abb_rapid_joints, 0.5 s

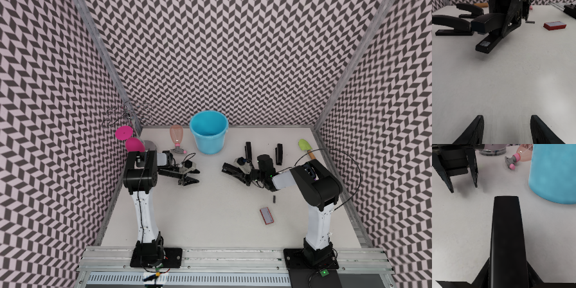R joints 24 116 48 34 -37 -22, 378 -29 44, 37 81 -45, 91 -41 0, 31. L joints 3 127 73 -43 67 99, 360 168 35, -1 -93 -38, -100 1 1, 51. Camera -120 53 885, 64 2 -77, 1 -100 -2
T_ROB_R: MoveAbsJ [23.7,115.9,48.0,34.5,-36.6,-22.2], vmax, fine, tool0;
T_ROB_R: g_MoveTo 31.2;
T_ROB_L: MoveAbsJ [3.4,127.2,73.1,-43.4,67.4,98.6], vmax, fine, tool0;
T_ROB_L: g_MoveTo 51.5;

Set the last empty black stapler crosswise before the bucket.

T_ROB_R: MoveAbsJ [27.9,126.4,69.1,12.2,-52.1,-38.3], vmax, fine, tool0;
T_ROB_R: g_MoveTo 18.7;
T_ROB_L: g_MoveTo 51.8;
